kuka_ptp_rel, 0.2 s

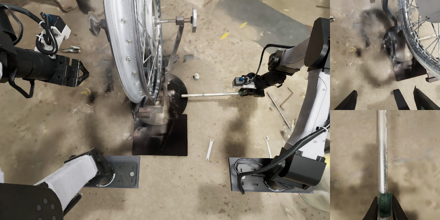R joints -16 155 84 -26 -26 -109, 377 -278 60, 3 46 -89, 100 3 5, 19. L joints 24 68 63 -65 18 35, 252 309 448, 44 -13 -89, -24 -97 3, 77. Camera -14 27 857, 36 7 -93, 2 -100 -6

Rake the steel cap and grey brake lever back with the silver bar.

R: PTP_REL {A1 3.28, A2 -4.67, A3 -10.55, A4 3.94, A5 1.14, A6 -0.29}
R: GRIP(0.0)
L: PTP_REL {A1 5.58, A2 2.60, A3 -9.88, A4 7.24, A5 4.51, A6 14.00}
L: GRIP(70.4)
